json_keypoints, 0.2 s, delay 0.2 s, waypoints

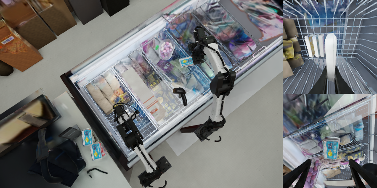R 433 -420 509, 10 -3 -99, -93 36 -10, 93. L 376 187 232, -3 -4 -100, -100 -1 4, 15. Camera 229 166 1620, 18 -14 -97, -60 -80 0
{"right": {"points": [420.9, -416.2, 628.7, 485.1, -440.9, 515.2, 380.3, -399.6, 503.5]}, "left": {"points": [380.1, 191.2, 351.4, 358.5, 186.5, 232.2, 393.4, 186.7, 231.0]}}

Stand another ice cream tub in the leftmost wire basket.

{"right": {"points": [419.5, -417.6, 626.8, 482.4, -441.8, 512.4, 377.2, -400.2, 502.2]}, "left": {"points": [377.0, 199.0, 335.6, 351.8, 200.6, 217.2, 383.4, 200.5, 214.7]}}
